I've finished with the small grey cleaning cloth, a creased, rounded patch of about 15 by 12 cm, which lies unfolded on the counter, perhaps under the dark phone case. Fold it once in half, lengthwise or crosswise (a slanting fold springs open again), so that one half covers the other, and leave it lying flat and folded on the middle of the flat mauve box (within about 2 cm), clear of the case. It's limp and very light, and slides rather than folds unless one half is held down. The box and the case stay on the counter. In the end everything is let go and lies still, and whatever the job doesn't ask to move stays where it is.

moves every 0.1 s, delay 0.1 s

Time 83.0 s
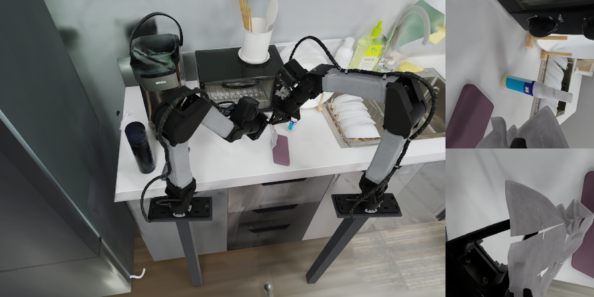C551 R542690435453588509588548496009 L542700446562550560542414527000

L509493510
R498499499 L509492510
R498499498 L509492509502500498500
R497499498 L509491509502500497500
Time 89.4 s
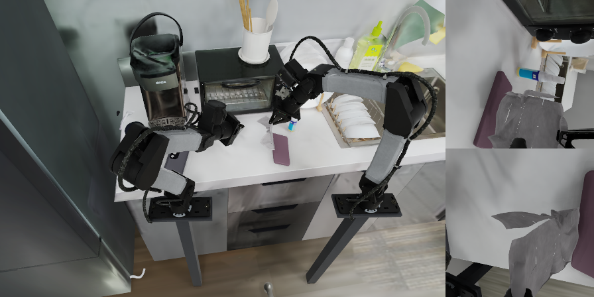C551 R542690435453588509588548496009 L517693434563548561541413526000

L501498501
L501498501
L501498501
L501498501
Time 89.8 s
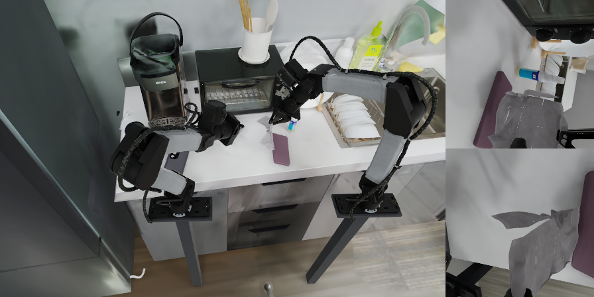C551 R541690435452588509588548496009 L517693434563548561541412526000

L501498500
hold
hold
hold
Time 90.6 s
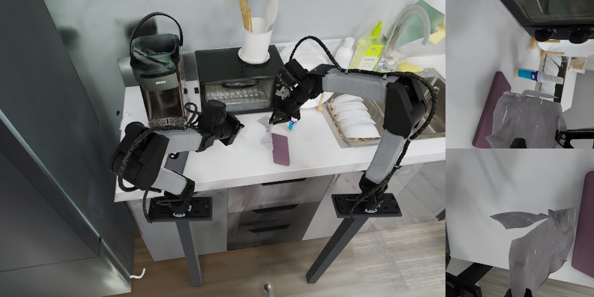C551 R541690435452588509588548496009 L518692434564547561540412526000

hold
hold
hold
hold
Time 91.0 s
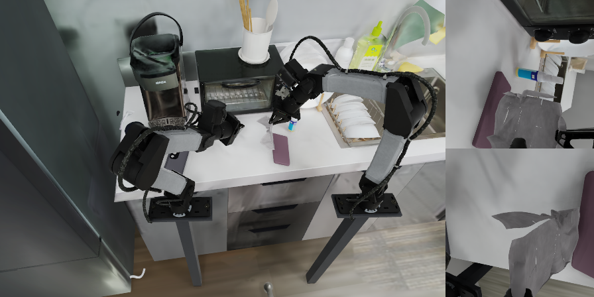C551 R541690435452588509588548496009 L518692434564547561540412526000

hold
hold
hold
hold
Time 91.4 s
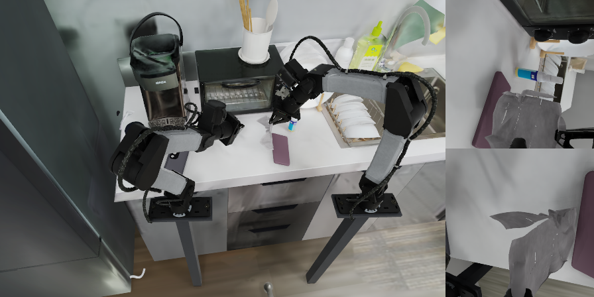C551 R541690435452588509588548496009 L518692434564547561540412526000

hold
hold
hold
hold
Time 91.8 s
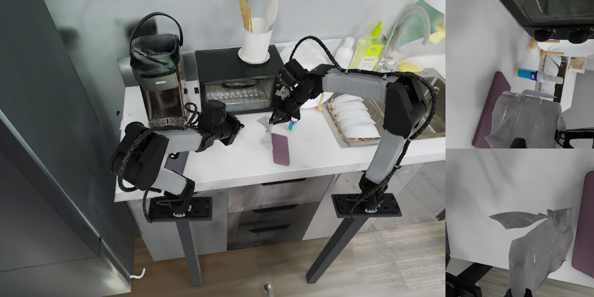C551 R541690435452588509588548496009 L518692434564547561540412526000

hold
hold
hold
hold
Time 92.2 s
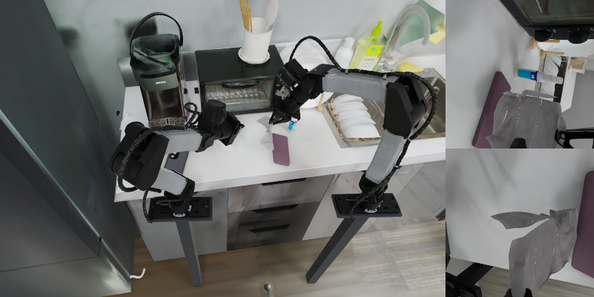C551 R541690435452588509588548496009 L518692434564547561540412526000

hold
hold
hold
hold
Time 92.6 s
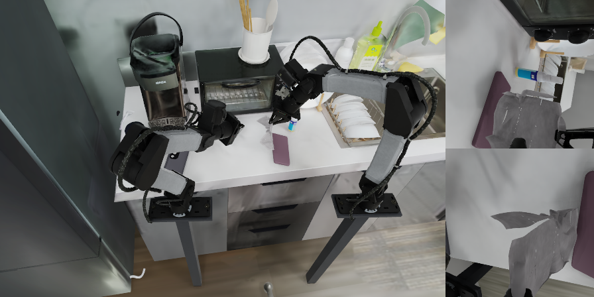C551 R541690435452588509588548496009 L518692434564547561540412526000

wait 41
L500500500502502501500
L501501500503503501500
L502501500509508502500
L502502500513511504500
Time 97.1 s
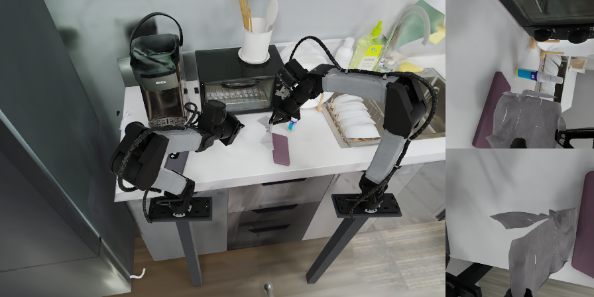C551 R541690435452588509588548496009 L518691434564546562541412523000

L502506498517515505500
L503510496519518506500
L505509495521520506500
L506505495523521506500
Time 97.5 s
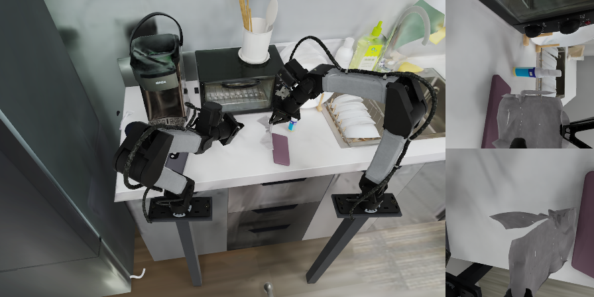C551 R541690435452588509588548496009 L517693435569541560546412507000

L507501494525522505500
L507500494526522505500
L507501493526522505500
L507500492526522505500
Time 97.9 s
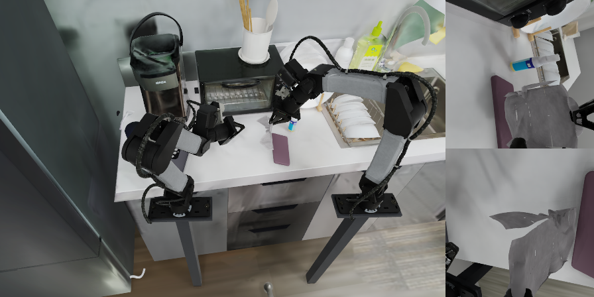C551 R541690435452588509588548496009 L519695435577534555550416482000

L506500491526523505500
L505500490526523505500
L505501489526523505500
L506501489526523505500
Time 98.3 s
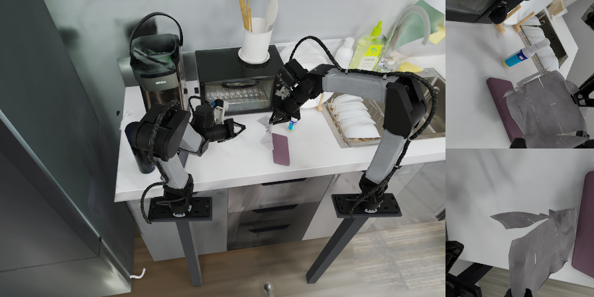C551 R541690435452588509588548496009 L520696435584527546549425456000

L506500490526523505500
L506498492526523504500
R498501499500500502500 L505498492527522504500
R497501498500500504500 L505501491526522504500
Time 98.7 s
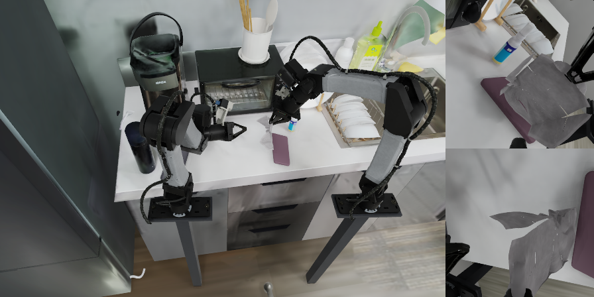C551 R541690435452587509588548496009 L521696435591523535542440432000

R493503496501500510500 L504503489525522505500
R489502495501500516500 L503504490524522505500
R489499497502500515500 L502505489517517504500
R486495501502500516500 L501509488513516504500
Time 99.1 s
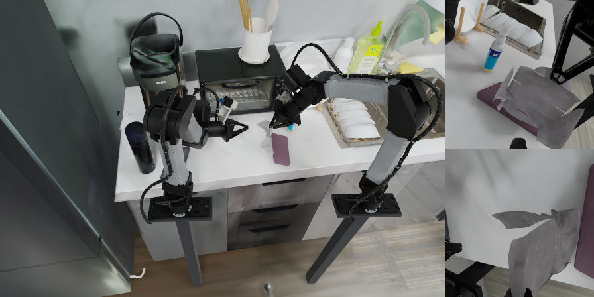C551 R542694432447585509585553495009 L522695435595520524530461413000

R484493503503500517500 L500512487511515504500
R485495501503500517500 L500512489511515503500
R488494501502500513500 L499511490507511502500
R487492502502500512500 L500511489509513503500
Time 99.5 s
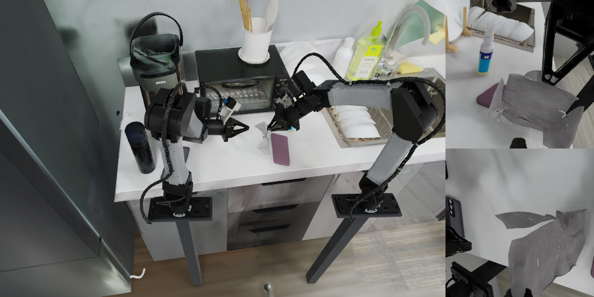C551 R540695431438578510578563495009 L523696434596521516521476405000

R488491503503500512500 L500510489512516504500
R491493501502499509500 L500510490514518504500
R493493501501499507500 L499513487514518504500
R494492503501499505500 L498515484509516503500
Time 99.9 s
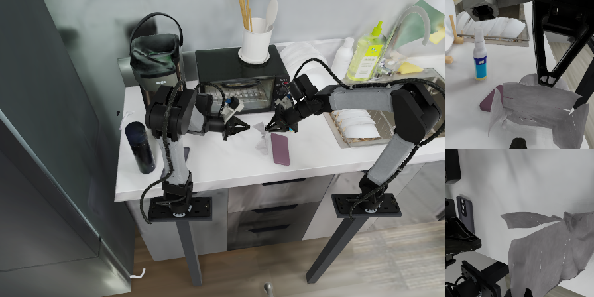C551 R537694431432572511572569496009 L524696435597525507508495400000

R495493502501499504500 L497514483505513502500
R497495502501499503500 L497511485501509501500
R497496501 L497509486498506500500
R498497501 L497507488496505499500
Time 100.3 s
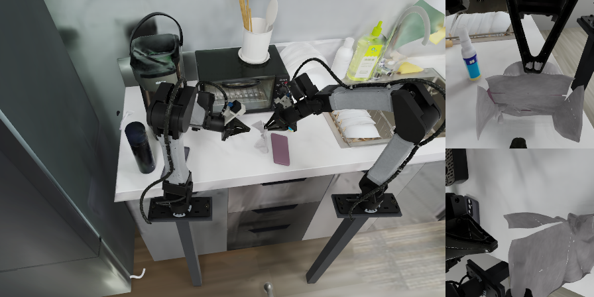C551 R537693432430570512571571496009 L524698433596528501500504400000

R499498500 L498505490495504498500
L498504492495503497500
L499504493496502498500
L499502494497501498500
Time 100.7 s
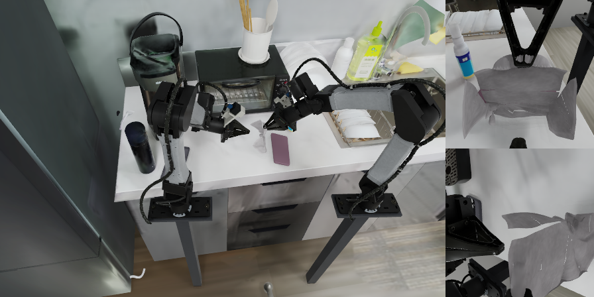C551 R536693432429570511570572497009 L524699432596528499498502400000

L499502495
L499502496
L499502498
hold
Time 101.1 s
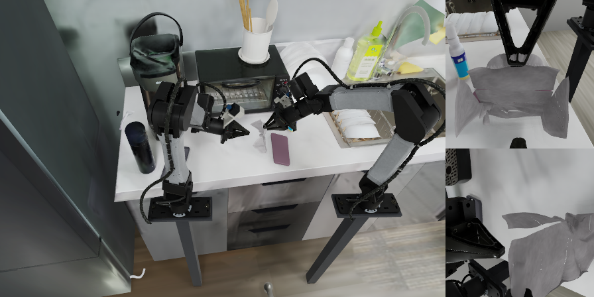C551 R536693432429570511570572497009 L523699431596526497497500400000

hold
hold
hold
hold
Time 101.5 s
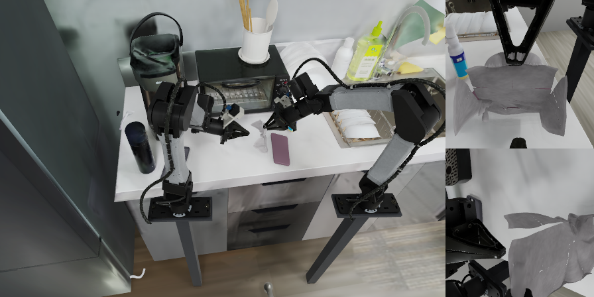C551 R536693432429570511570572497009 L523699431596526497497500400000

hold
hold
hold
hold
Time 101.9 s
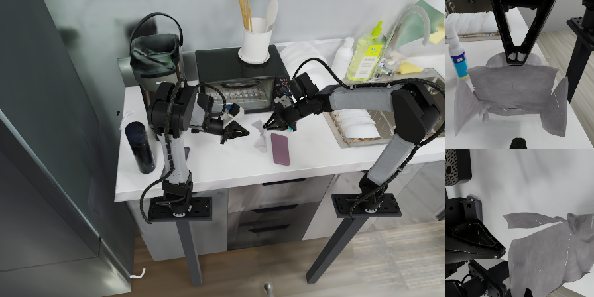C551 R536693432429570511570572497009 L523699431596526497497500400000

hold
hold
hold
hold
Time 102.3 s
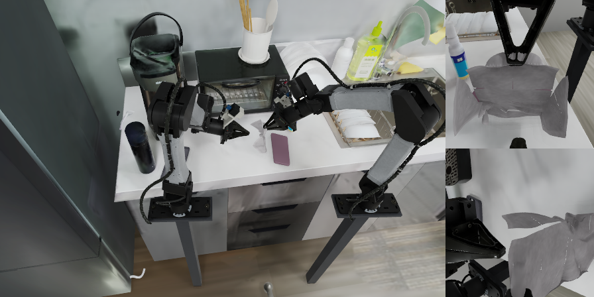C551 R536693432429570511570572497009 L523699431596526497497500400000

hold
hold
hold
hold
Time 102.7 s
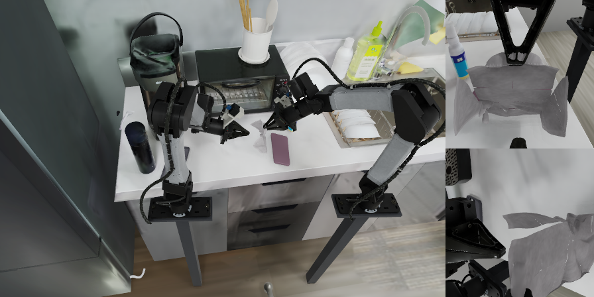C551 R536693432429570511570572497009 L523699431596526497497500400000

hold
hold
hold
hold
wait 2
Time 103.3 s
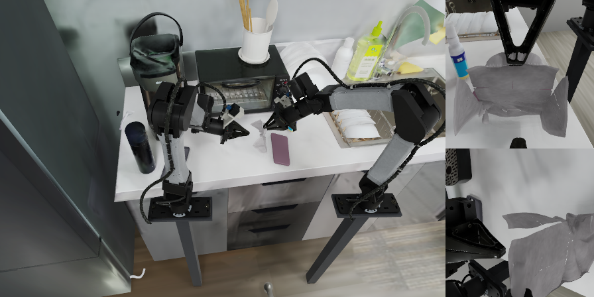C551 R536693432429570511570572497009 L523699431596526497497500400000

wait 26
L504501501500500500514
L508502502500500500507
L516504503500500500514
L522504504501500500510
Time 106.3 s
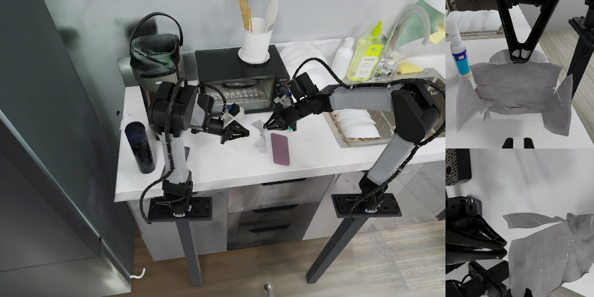C551 R536693432429570512570572497009 L524700431596527498498499400010

L520502503502501500508
L518499505503500499519
L516498505503500499518
L517498504503500499510
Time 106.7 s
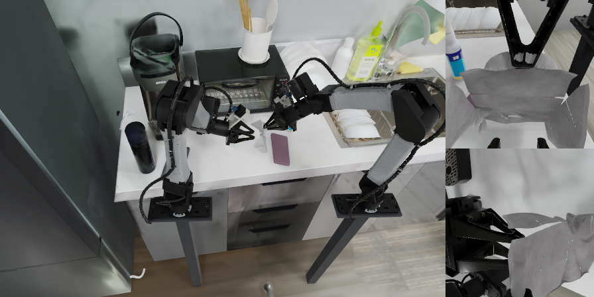C551 R536693432429570512570572497009 L529702432596527497498498400031

L514497502
L512496503503500499509
L511497503503500499508
L510497502503500499540
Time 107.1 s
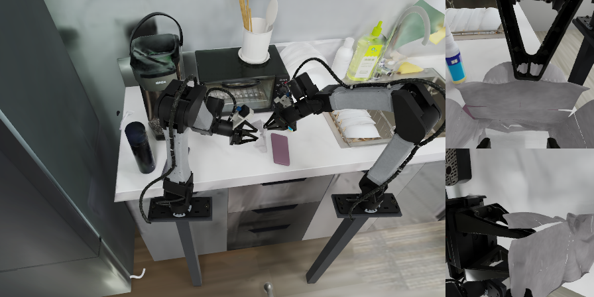C551 R536693432429570512570572497009 L532703432596527497498498400042

L507497501503500499540
L505496501503500499532
L505496500502501499512
L504497500502501499505
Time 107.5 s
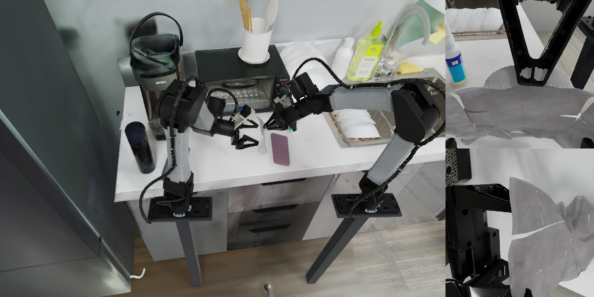C551 R536693432429570512570572497009 L533703432596527498498498400090

L504496500
L504497500
L503497500
L504498501
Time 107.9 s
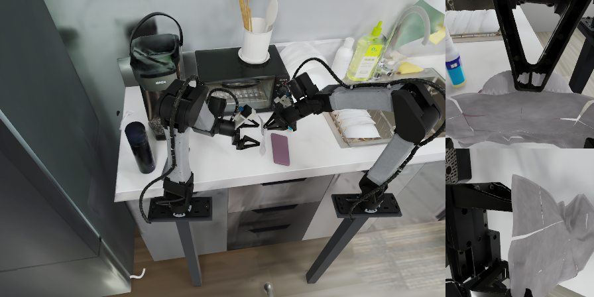C551 R536693432429570512570572497009 L534703432596527497498499400092

L505499501
L506499501
L507500501
L505499502
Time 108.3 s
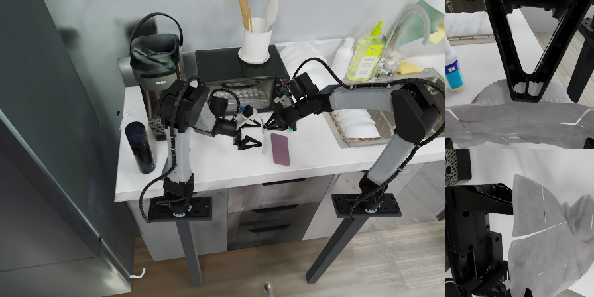C551 R536693432429570512570572497009 L535702432596527497497500400092

L503499503
L501499503
L501499503
L501499502
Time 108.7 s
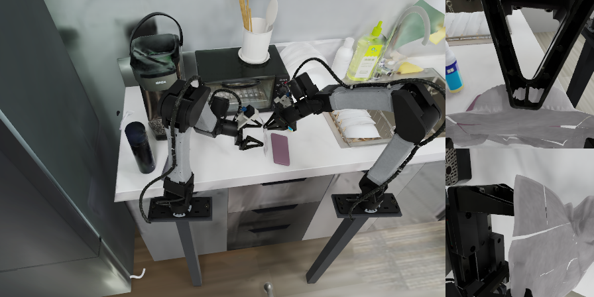C551 R536693432429570512570572497009 L536702432596527497497499400092

L501499502
L500499502
L501499502
hold
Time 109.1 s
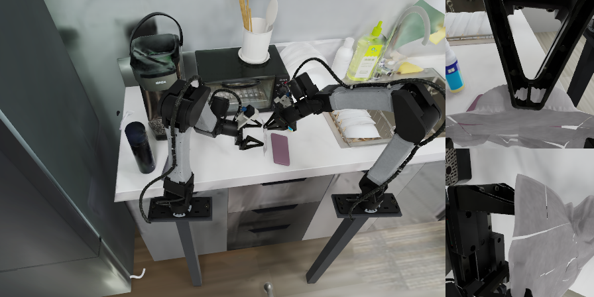C551 R536693432429570512570572497009 L536702432596527497498499400092

hold
hold
hold
hold
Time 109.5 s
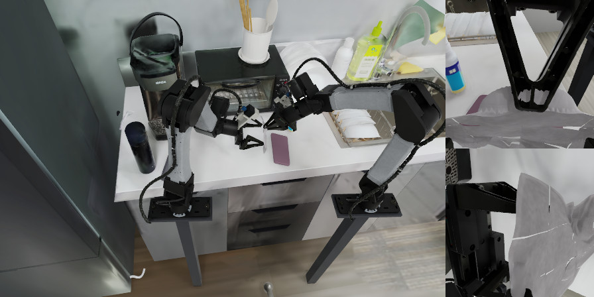C551 R536693432429570512570572497009 L536702432596527498498500400092

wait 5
R502502500 L501501500
R504503500 L503503500
R509507500 L508507500
R514511499 L512509500
R519515497 L517509500
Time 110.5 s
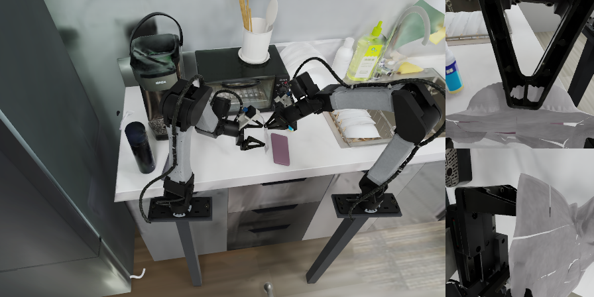C551 R537693433429570513570572497009 L538704432596527497497499400092

R522516495 L520507502
R522513495 L522504503
R522510495 L522502504
R522511494 L522502504
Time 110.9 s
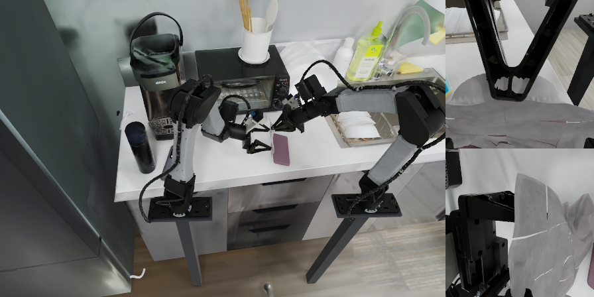C551 R544696433430570514570571496009 L544708431596527495495499400092

R522513492 L522503504
R522516491 L521506504
R521517491498498499500 L520507504
R519519491498498497500 L517508504
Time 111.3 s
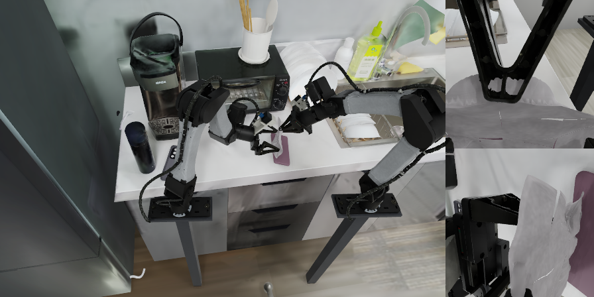C551 R552698433430570515570571496009 L552710431596527495495499400092

R517519491499498496500 L515507504
R514519491498498495500 L511506504
R513519491498499495500 L509505504
R512518492498500494500 L507504504
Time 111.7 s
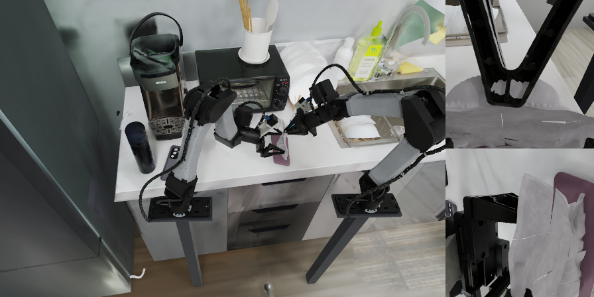C551 R556700433432571515572570498009 L557713431596528496496499400092

R512519492498500494500 L506504503
R512518493498500494500 L506504502
R511517493497500495500 L504503501
R511517493497501495500 L504503502
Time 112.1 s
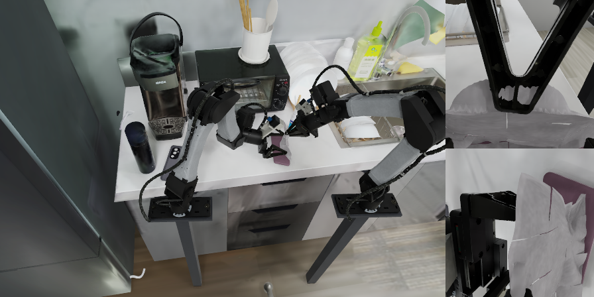C551 R558702433434573516574567499009 L559714431596527497497499400092

R511517492497501495500 L504503502
R509517492496501495500 L503502502
R508514492497501496500
R507513493497500497500
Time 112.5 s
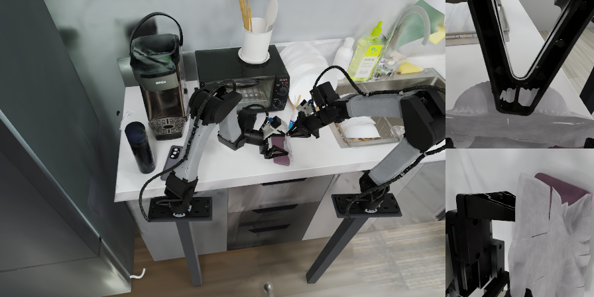C551 R559704433436575516576565499009 L560715431596527497497500400092

R506512492497500497500
R505512492496500498500
R505512492496500498500
R505510493497500498500
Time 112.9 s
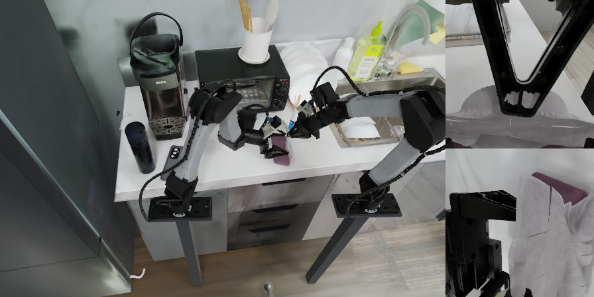C551 R560705432437576516577564498009 L560715432596527497497500400092

R503507496
R502504498
hold
hold
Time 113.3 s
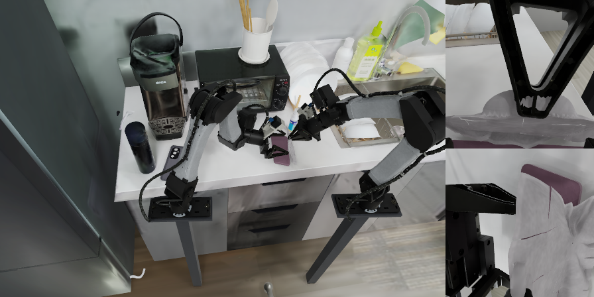C551 R560707431438577515577563497009 L560715432596527498497500400092

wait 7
R498495500499500501500 L498497499
R497490500499500503500 L497493499
R492478501499499506500 L493483500
R488465502499499510500 L490472500
R477458503499498512500 L483465500
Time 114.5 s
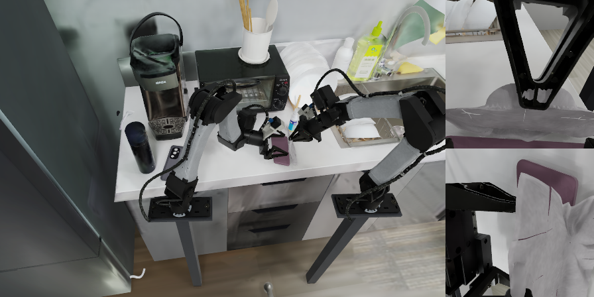C551 R561706430438577513577563496009 L559715431596528497498498400092

R469457504500499512500 L475464502
R460467502500499510500 L464477500
R453477499499499507500 L457488497
R449485501499500505500 L455493495499504500500
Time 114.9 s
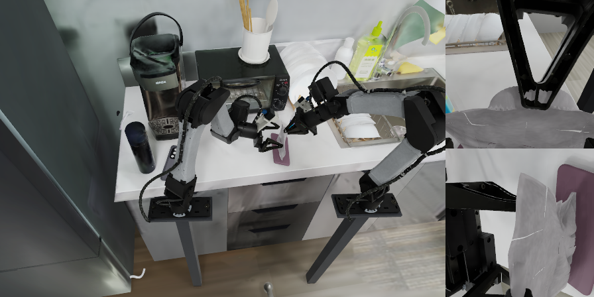C551 R553698431432572512572569497009 L552706433596527500500500400092

R449488507500502504500 L456493494500504499500
R455489510502503504500 L463494493501505498500
R461491511503504504500 L469496491502506498500
R471494510503504504500 L480500490501506498500
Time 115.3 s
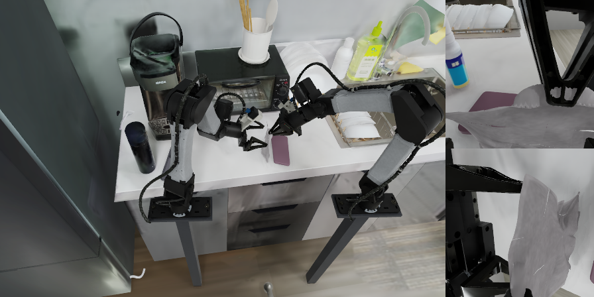C551 R540699430431572508572569497009 L538707434596528501502498400092

R478496509503503504500 L486502490501506498500
R487496508503502505500 L497501491501505498500
R494495507503502505500 L503502492501504498500
R502496505502501504500 L510503493500503498500
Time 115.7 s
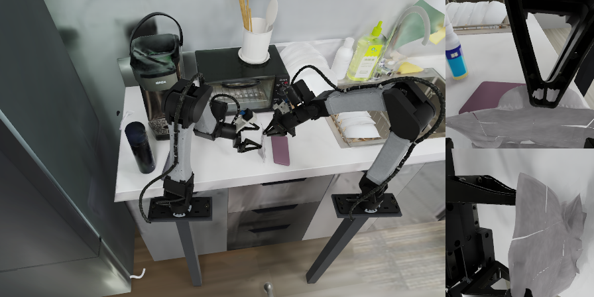C551 R536700431431572510572569496009 L535708434596528500500500400092

R509498502501501503500 L515503494500503498500
R514495502501500503500 L520500495
R515490501502499504500 L521497498
R515486500503498505500 L521495502
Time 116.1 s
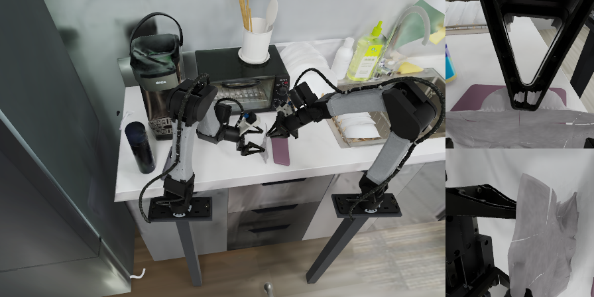C551 R541703432432573511573569494009 L539711431596527496497499400092

R515486498503498505500 L522494505
R516489496502498504500 L523495506
R516491496502497503500 L523495506
R517491496502497503500 L523495505
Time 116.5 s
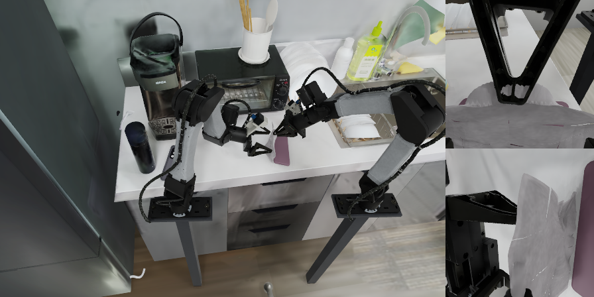C551 R547702432431571513571570494009 L545711430596527496496499400092

R517491496502497503500 L523495505
R516493495501497502500 L522496505
R515495495501497501500 L521498505
R513499495502497499500 L519501505
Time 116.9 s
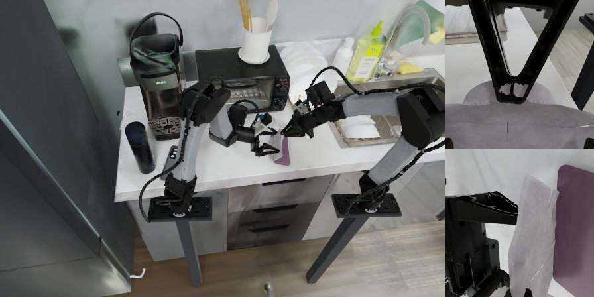C551 R554702432431571513571570494009 L552711430596527496496499400092

R511502495502498497500 L516503505
R508501495502498498500 L513502505
R506501498502499497500 L510500505
R506501500503500497500 L510498505
